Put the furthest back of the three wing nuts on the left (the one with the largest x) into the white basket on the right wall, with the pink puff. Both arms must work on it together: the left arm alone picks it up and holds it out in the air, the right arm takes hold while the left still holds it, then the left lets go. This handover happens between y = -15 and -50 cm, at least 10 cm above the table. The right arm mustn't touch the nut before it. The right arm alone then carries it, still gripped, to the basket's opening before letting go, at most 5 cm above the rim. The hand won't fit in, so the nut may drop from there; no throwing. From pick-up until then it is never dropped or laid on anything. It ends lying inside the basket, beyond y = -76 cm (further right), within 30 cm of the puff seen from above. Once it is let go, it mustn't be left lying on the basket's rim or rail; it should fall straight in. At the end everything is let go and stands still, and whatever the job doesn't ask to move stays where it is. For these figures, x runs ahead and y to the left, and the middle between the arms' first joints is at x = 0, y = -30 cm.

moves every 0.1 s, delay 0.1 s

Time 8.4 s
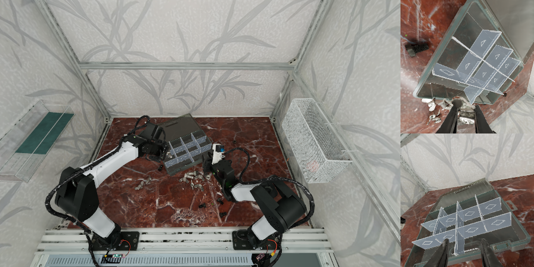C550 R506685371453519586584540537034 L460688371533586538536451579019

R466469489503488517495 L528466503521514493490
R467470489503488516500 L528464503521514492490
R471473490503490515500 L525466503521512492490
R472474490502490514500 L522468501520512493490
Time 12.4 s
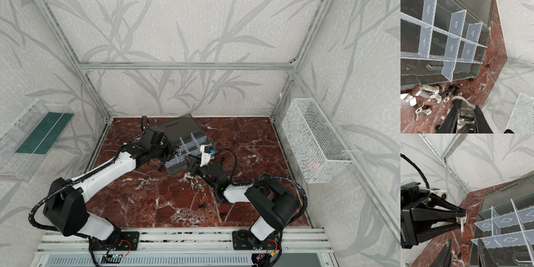C550 R484675361430503571557562554028 L474677368553569550547427550019

R486505504 L501498501
R488502504 L501497501
R488501505 L501497501
R490501504 L501497501
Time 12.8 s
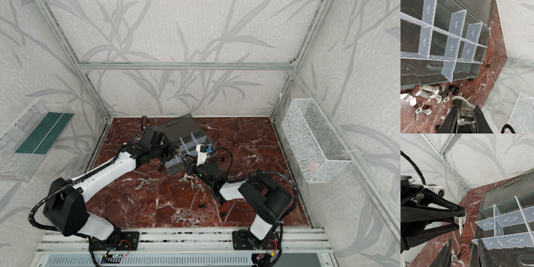C550 R480678363428505569557562554028 L474677368553569550547427550019

R493501504 L501498501
R494500505 L501497501
R494499506 L501497501
R493499506 L501497500
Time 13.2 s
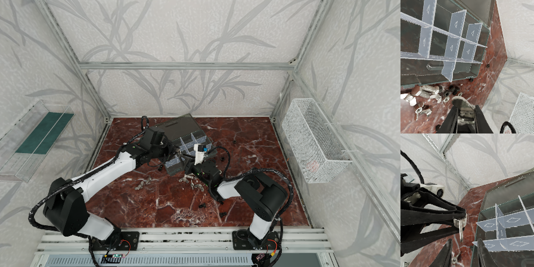C550 R477678364428505569556562554028 L474677368553569550547427550019

R495499504 L501498501
R497501502 L501498501
L501498500
L501497501
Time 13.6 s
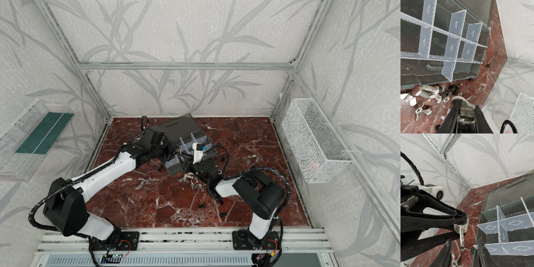C550 R476678365427505569556562555028 L474677368553569550547427550019

L501498501
L501497501
L501498500
L501498501
L501498501
L501497501
L501497500
L501497501
L501498501
L501498501
L501498500
L501497500
L501497501
L501498501
L501497500
L501497501
L501498501
L501498501
L501498501
L501497501
L501498500
R500499500500500500472 L501498501
R500500500500500499472 L501498501
